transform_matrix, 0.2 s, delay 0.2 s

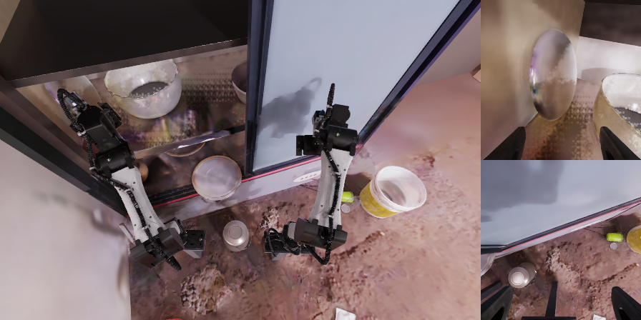R 272 -275 760, 49 -2 -87, -1 -100 1, 94. L 279 448 910, 71 70 -7, 70 -70 10, 69. Camera -173 -33 1393, 52 2 -85, 3 -100 0
right matrix: 0.869 -0.008 0.494 0.272 0.000 -1.000 -0.015 -0.275 0.494 0.013 -0.869 0.760; gripper: 0.094
left matrix: -0.021 0.703 0.711 0.279 0.122 -0.704 0.699 0.448 0.992 0.102 -0.071 0.910; gripper: 0.069

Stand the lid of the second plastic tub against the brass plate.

right matrix: 0.869 -0.008 0.495 0.272 0.000 -1.000 -0.015 -0.275 0.495 0.013 -0.869 0.760
left matrix: 0.068 0.686 0.725 0.282 0.105 -0.727 0.678 0.414 0.992 0.030 -0.121 0.893; gripper: 0.070
